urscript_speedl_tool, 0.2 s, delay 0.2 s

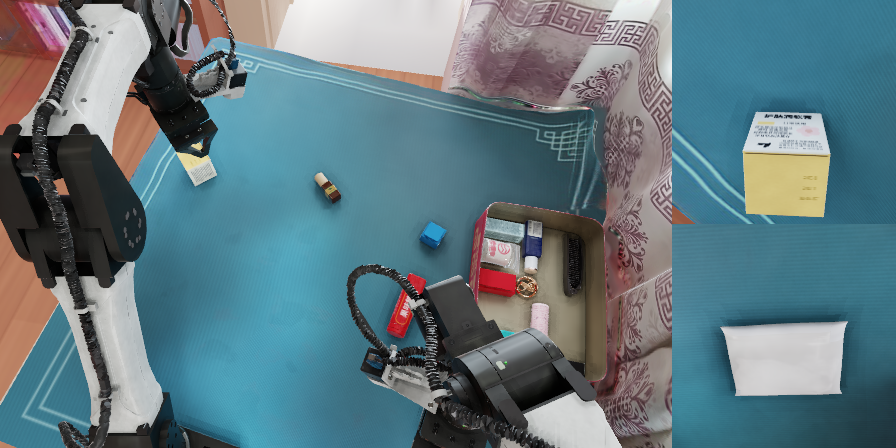R 140 600 25, 4 100 -4, 40 2 92, 94. L -232 589 432, 1 100 5, 56 3 -83, 76. Camera 699, 0 91 42, 100 0 0

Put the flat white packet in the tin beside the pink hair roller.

speedl(in_tool([0.001, -0.001, 0.000, 0.00, 0.00, 0.00]), a=5) # right
rq_move(1) # right
speedl(in_tool([0.002, -0.003, 0.000, -0.02, -0.01, 0.01]), a=5) # left
rq_move(46) # left
